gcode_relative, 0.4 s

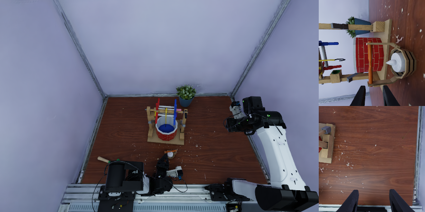R 266 -313 268, 40 0 -92, 2 -100 0, 49. L 173 35 71, 95 -26 -18, -19 -1 -98, 28. Camera -104 50 895, 64 3 -77, 1 -100 -3

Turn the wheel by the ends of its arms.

T1 G91 G1 X0.0 Y0.0 Z0.0 A0.0 B0.0 C0.0 S50.1
T2 G91 G1 X0.3 Y-0.6 Z0.2 A0.0 B0.2 C0.2 S27.4
